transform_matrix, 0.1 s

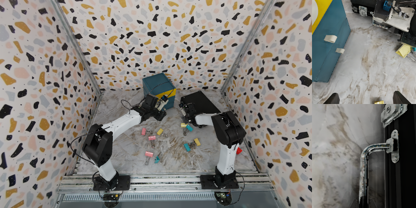R 454 -193 24, 63 -4 -77, 39 -84 37, 9. L 381 11 184, 51 -52 -69, -72 -69 0, 58. Camera -123 51 877, 64 0 -77, -1 -100 -1
right matrix: 0.668 0.392 0.633 0.454 0.537 -0.842 -0.045 -0.193 0.516 0.370 -0.773 0.024; gripper: 0.009
left matrix: 0.472 -0.721 0.507 0.381 -0.496 -0.693 -0.523 0.011 0.728 -0.004 -0.685 0.184; gripper: 0.058

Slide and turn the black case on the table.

right matrix: 0.633 0.443 0.635 0.449 0.577 -0.817 -0.005 -0.182 0.516 0.369 -0.773 0.030; gripper: 0.000
left matrix: 0.471 -0.725 0.503 0.381 -0.498 -0.689 -0.526 0.010 0.728 -0.003 -0.686 0.185; gripper: 0.056
